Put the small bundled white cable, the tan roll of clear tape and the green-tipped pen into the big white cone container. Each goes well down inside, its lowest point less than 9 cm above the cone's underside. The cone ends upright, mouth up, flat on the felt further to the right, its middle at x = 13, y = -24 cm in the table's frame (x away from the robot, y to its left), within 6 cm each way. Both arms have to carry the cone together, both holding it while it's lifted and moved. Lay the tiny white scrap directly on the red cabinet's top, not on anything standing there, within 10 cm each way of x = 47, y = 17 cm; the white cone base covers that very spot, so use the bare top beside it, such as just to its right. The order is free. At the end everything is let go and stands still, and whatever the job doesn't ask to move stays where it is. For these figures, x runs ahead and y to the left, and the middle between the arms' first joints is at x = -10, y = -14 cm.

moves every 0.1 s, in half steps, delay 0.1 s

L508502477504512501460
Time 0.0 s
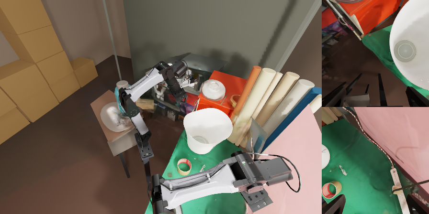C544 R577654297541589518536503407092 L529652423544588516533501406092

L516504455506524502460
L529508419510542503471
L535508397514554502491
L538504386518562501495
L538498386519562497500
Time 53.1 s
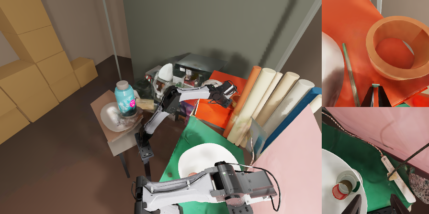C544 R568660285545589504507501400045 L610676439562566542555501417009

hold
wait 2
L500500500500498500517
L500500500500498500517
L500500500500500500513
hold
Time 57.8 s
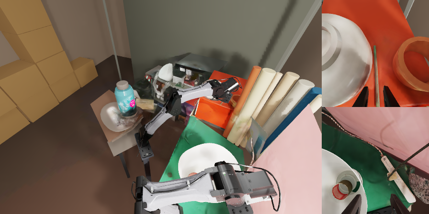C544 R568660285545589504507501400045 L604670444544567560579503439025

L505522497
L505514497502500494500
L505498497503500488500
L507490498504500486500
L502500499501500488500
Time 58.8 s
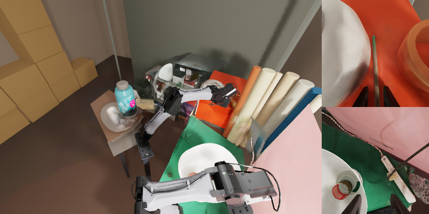C544 R568660285545589504507501400045 L604678444545566560579503439025

hold
hold
L499506498
L497512497
L497512497
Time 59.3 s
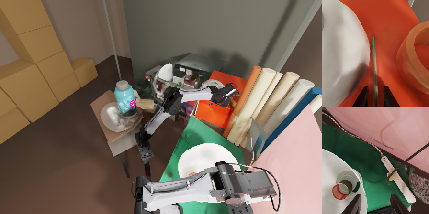C544 R568660285545589504507501400045 L605678444546565560579501439025

L497512497
L497512497
L497512497
L497512497
L497512497
L497510497
L497512497
L497510497
L497510497
L497510497
L497510497
L497510497
L496510499
L496510499
L497510497
L499510498
L498508499
L498506499
L500506500
L500506500
L501506498
L500506500
L500506500
L500506500
L500506500499500502475
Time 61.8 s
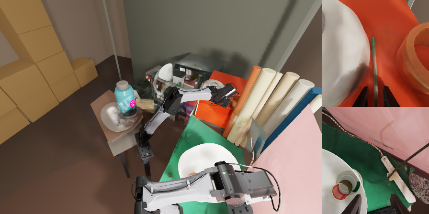C544 R568660285545589504507501400045 L605678444546565561579500439025

L500506500499500502475
L503506497500502500492
L503504497500502500494
L503504497500502500494
L503506497500502500494
L503504497
L502504499
L501506498
L501506498
L501506496
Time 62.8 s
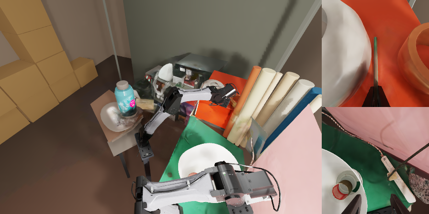C544 R568660285545589504507501400045 L604678445546564561580501440007

L501506496
L501506496
L501506496
L499480496
L496456493
L491428487499504502494
L489406485500506500494
L474392473497516497494
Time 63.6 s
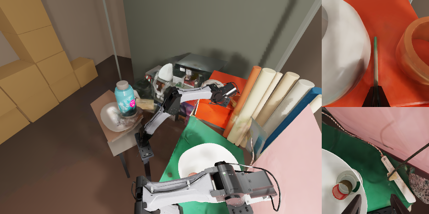C544 R568660285545589504507501400045 L602674441544570556577502437007

L453390457493526496494
L424388433486542498494
L407358414483554494494
L403338394485562488494
L408344383488566484494
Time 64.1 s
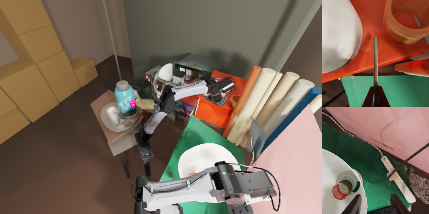C544 R568660285545589504507501400045 L590664427548581532560497420007

L418384369492568490494
L428416355497570495494
L440436348502568494494
L444440349506566491494
L447440354509562488494
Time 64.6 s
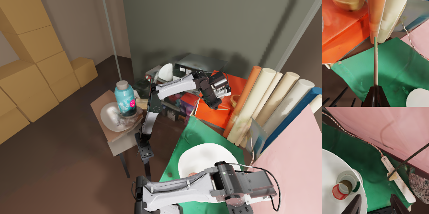C544 R568660285545589504507501400045 L575656397550587503521491403007

L452434359511560482494
L456436360511558480494
L456440365511556480494
L458442365509556482494
L460444366509556482494
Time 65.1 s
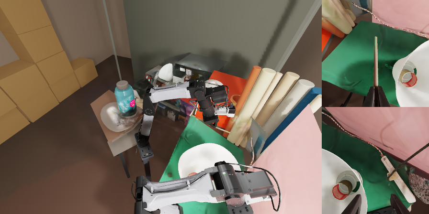C544 R568660285545589504507501400045 L565655367544589487484494402007

L464450369507554481494
L471462364506552483494
L483510382508546494494
L492546397511538499494
L502582430514526504494
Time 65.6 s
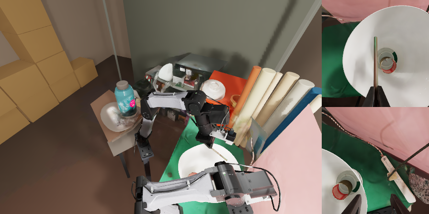C544 R568660285545589504507501400045 L553658336531592477447497415007

L509606451513516505494
L527618466512508501494
L540622471509504498494
L549608471506502491494
L553594472504500486494
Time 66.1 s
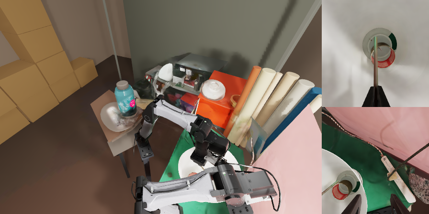C544 R568660285545589504507501400045 L546688332507599489441496420007

L555574473499500481494
L555562477493500478494
L557550480492498475494
L557544480492498473494
L554522483494498476494
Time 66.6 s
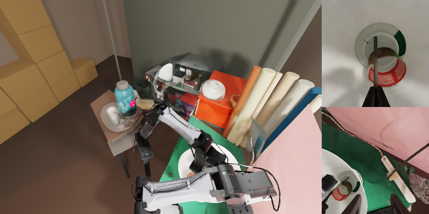C544 R568660285545589504507501400045 L547705330506599490440496420007

L549506486495498478494
L544494489495498480494
L539490492497498481494
L539488492497498481494
L537486491496498483494
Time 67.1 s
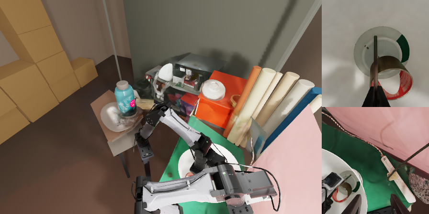C544 R568660285545589504507501400045 L548708330508599490440497420007

L535488493496498483494
L530488495498498485494
L521490497499498489494
L513490499500498494494
L506492500
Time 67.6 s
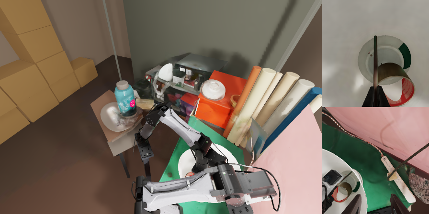C544 R568660285545589504507501400045 L552707329514598489440500420007

L504492499
L502492499
L502492499
L502492499
L502492499
L502492499
L502494499
L500496500
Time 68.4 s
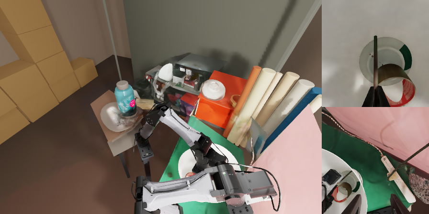C544 R568660285545589504507501400045 L553707329515598489440500420007

hold
hold
L498498499500500500514
L498498499500500500514
L498498499500500500511
hold
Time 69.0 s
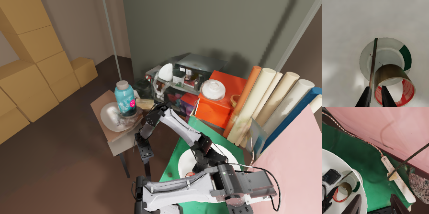C544 R568660285545589504507501400045 L553707328515598489440500420019

hold
hold
L499474502
L499450502500498500500
L498420501498498499500
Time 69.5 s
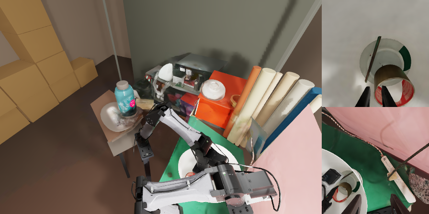C544 R568660285545589504507501400045 L553705328516598488441500420019

L490406508498496499500
L475390518495496495500
L466374526492496492500
L461356529489498485500
L464346528487500480500
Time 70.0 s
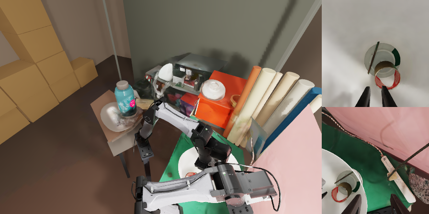C544 R568660285545589504507501400045 L553685328523596484442500419019

L464360526487500480500
L466378526489500485500
L471412524492500490500
L477436519496500493500
L480470515
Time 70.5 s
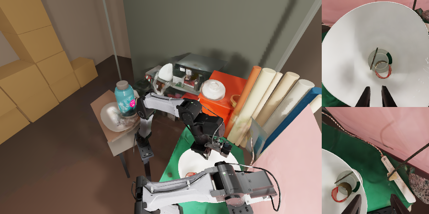C544 R568660285545589504507501400045 L549657331537589474442500419019

L487486511
L491494510
L494494509
L496492507
L497492505
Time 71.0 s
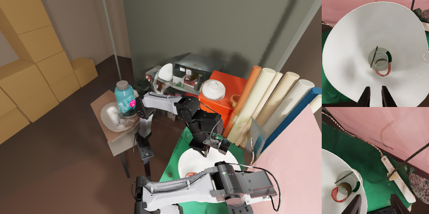C544 R568660285545589504507501400045 L548656331536589474442500419019

L495492505
L497492503
L499494502
L500500500
hold
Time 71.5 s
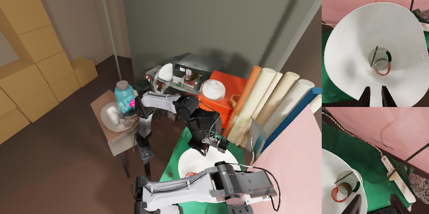C544 R568660285545589504507501400045 L547655332537589473442500419019

hold
hold
hold
hold
hold
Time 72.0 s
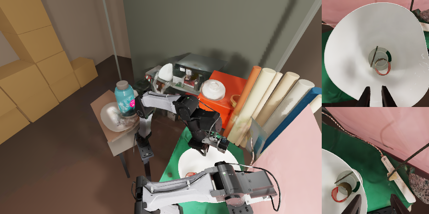C544 R568660285545589504507501400045 L547655332537589474442500419019

hold
hold
hold
hold
hold
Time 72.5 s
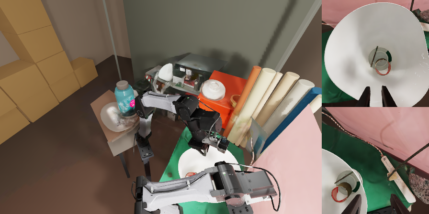C544 R568660285545589504507501400045 L547655332537589474442500419019

hold
hold
hold
hold
hold
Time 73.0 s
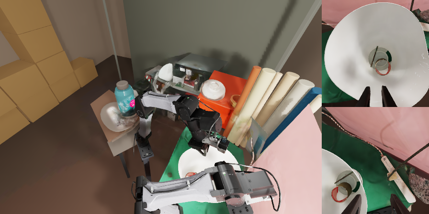C544 R568660285545589504507501400045 L547655332537589474442500419019

done
